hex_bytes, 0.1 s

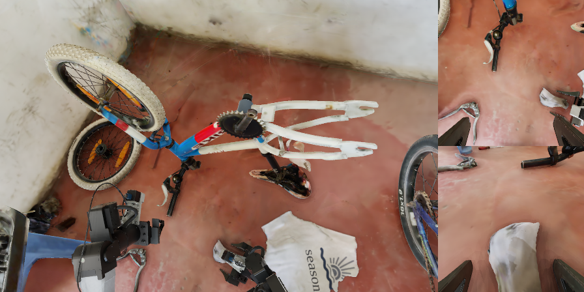R -255 1112 117, -81 42 41, 46 2 89, 92. L -435 817 192, 6 87 48, 99 0 -13, 92. Camera 1128, -23 87 45, 97 25 0

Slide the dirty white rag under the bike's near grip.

8008008007FE8077EE0CC7F37C787B7F084A8146E0
